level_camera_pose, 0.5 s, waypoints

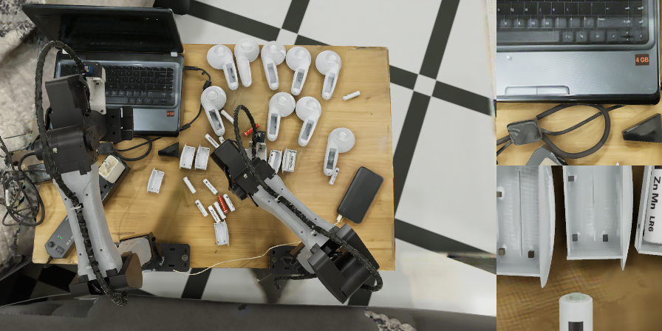R 8 1192 211, 4 98 21, 99 0 -16, 10. L -292 957 300, -1 88 48, 100 2 -3, 93. Camera 1263, 0 98 20, 100 0 0
R502798303504598521599500484010 L427739325499588548600502497093

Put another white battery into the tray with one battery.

R516799313499600499597501477005
